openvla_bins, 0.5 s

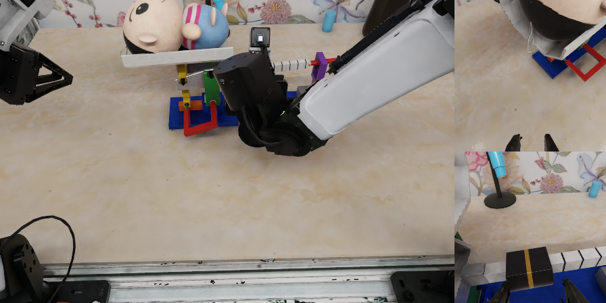R 52 -138 600, 4 -57 82, 100 3 -3, 47. L -248 -111 456, 41 -7 91, 84 42 -34, 21. Camera 481, -1 -63 -77

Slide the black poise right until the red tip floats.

128 128 128 127 129 128 125 128 128 128 128 128 128 59
